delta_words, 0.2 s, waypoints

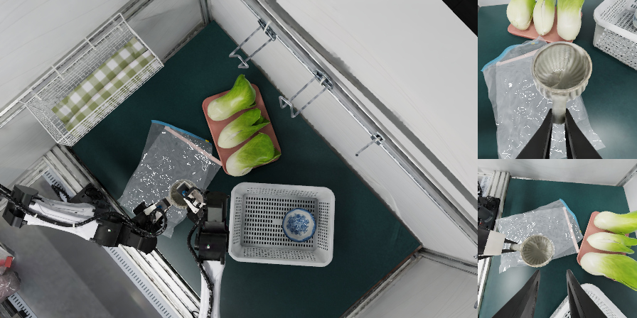R -137 1173 -4, -38 77 50, 74 -7 67, 39. L -260 1272 -40, 53 72 44, 61 4 -79, 17. Camera 1398, -1 100 9, 100 1 0

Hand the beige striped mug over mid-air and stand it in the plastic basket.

R right 1 up 1 tipaway 0 open 1 L right 9 up 26 away 4 tipaway 2 ccw 2 tipright 5 close 17
